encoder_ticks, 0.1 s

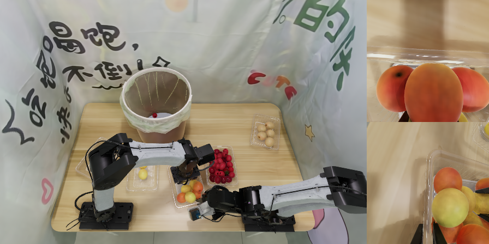R joints 88 63 16 -4 10 -31, 38 -48 37, 19 61 -77, 86 27 43, 13. L joints -66 108 69 -53 0 -85, 131 11 31, -1 1 -100, 31 -95 -2, 34. Camera -152 21 898, 54 0 -84, 1 -100 1
3048,2761,2228,2000,2158,1698,13,1295,3272,2839,1445,2052,1086,34

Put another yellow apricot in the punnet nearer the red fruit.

3047,2767,2233,2001,2158,1696,10,1295,3233,2925,1325,2054,1088,29
